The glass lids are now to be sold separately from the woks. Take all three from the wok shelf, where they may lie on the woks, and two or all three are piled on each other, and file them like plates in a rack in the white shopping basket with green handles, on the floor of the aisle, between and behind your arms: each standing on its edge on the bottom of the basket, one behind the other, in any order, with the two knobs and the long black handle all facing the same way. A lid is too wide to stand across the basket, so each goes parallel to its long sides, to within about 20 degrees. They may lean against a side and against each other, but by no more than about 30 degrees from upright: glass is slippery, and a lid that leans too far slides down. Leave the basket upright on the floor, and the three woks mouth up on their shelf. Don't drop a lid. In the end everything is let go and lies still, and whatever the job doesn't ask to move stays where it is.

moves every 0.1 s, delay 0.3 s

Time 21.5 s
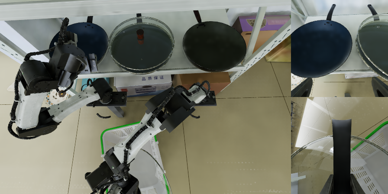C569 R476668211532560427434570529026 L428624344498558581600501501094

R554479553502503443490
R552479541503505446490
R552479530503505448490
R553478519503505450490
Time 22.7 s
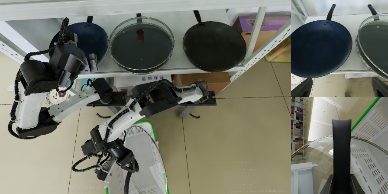C569 R477669229546552428445581523026 L428624344498558581600501501094

R534471508505505467490
R530472507505504471490
R528475508506503474490
R525478509507502477490
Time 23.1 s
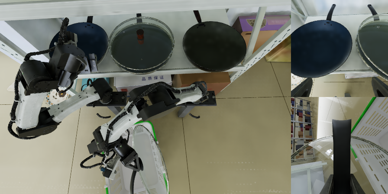C569 R482670230551545427459588525026 L428624344498558581600501501094

R523482510508501480490
R521485510508500483490
R519487510508500485490
R517489509507499487490
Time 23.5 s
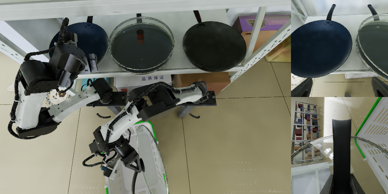C569 R484667230554538425468592524026 L428624344498558581600501501094

R515490508507499489490
R513491507506499491490
R510492505505499493490
R508493505504499494490
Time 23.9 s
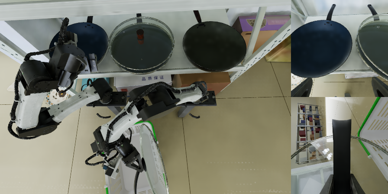C569 R486666231556537426473593526026 L428624344498558581600501501094

R506494504503499496490
R504495503
R501497502
R500498501
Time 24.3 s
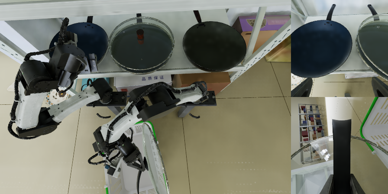C569 R489665231558536427479593529026 L428624344498558581600501501094

R499498500
R498499500
R498499500
R499506500499501505490
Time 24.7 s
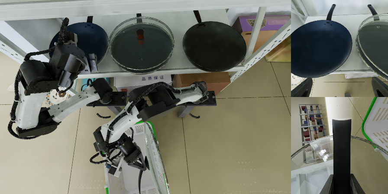C569 R490664232559535428482593531026 L428624344498558581600501501094

R501512501499503507490
R501531501499503506490
R500548500499502505490
R496565498499502504490
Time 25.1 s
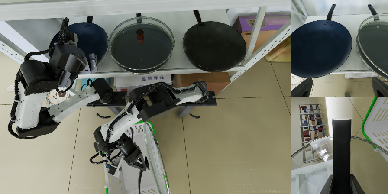C569 R490664232559535427481593530026 L428624344498558581600501501094

R496580499
R500594500
R503600502502501498490
R504595502
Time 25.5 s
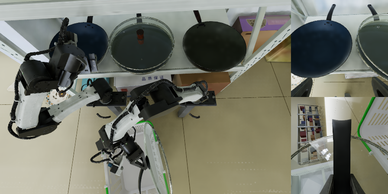C569 R490670232555537426475593528026 L428624344498558581600501501094

R503588502
R502579501
R501571500
R502563500
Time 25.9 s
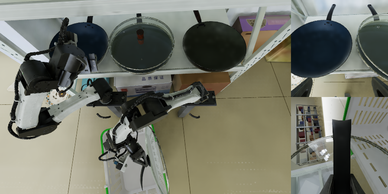C569 R491694233556537426478593530026 L428624344498558581600501501094

R505558501
R506552502
R508548503
R508541503
